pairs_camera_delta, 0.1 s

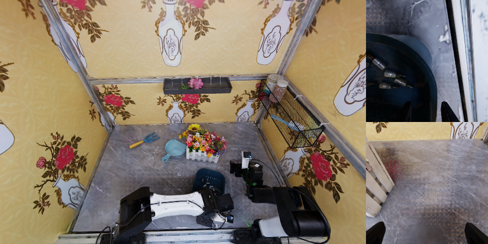R 328 234 894, -2 -34 94, 100 0 2, 93. L 104 436 724, 7 62 78, -25 77 -59, 34. Camera 892, -2 -70 -71

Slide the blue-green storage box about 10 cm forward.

R: position x=+0 y=+0 z=+0 | L: position x=-4 y=+8 z=+3 rotation rx=-1.5 ry=-1.4 rz=+1.4 grip=+1
